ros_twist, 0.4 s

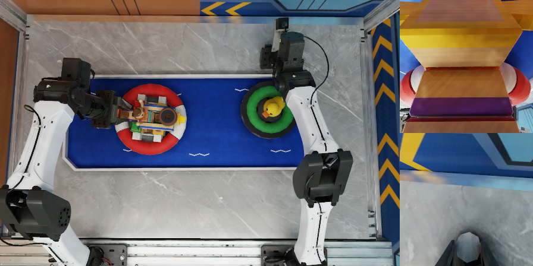R 664 -244 21, 70 5 -71, 7 -100 0, 30. L 430 207 72, -4 -50 -87, 99 -11 2, 31. Camera 301 -10 860, 10 -1 -100, 1 -100 1

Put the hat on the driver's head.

right_twist: {linear: {x: -0.051, y: 0.211, z: 0.125}, angular: {x: 0.00, y: -0.02, z: 0.49}}
right_gripper: {position: 0.026}
left_twist: {linear: {x: 0.000, y: 0.000, z: 0.000}, angular: {x: 0.00, y: 0.00, z: 0.00}}
left_gripper: {position: 0.000}
